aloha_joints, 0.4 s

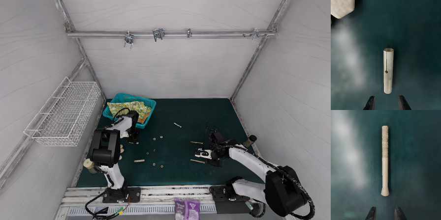R joints 19 69 34 -48 -12 -56, 170 -202 42, 5 24 -97, 97 -25 -1, 22. L joints -7 104 68 -55 0 -88, 313 262 42, -1 0 -100, 99 -15 -1, 27. Camera -126 68 882, 65 -2 -76, -2 -100 1
[-0.130, 1.810, 1.193, -0.961, -0.004, -1.544, 0.29, 0.332, 1.199, 0.598, -0.833, -0.212, -0.970, 0.23]

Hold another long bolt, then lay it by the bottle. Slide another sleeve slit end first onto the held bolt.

[-0.134, 1.839, 1.157, -0.897, -0.003, -1.547, 0.30, 0.342, 1.236, 0.550, -0.747, -0.212, -0.962, 0.24]
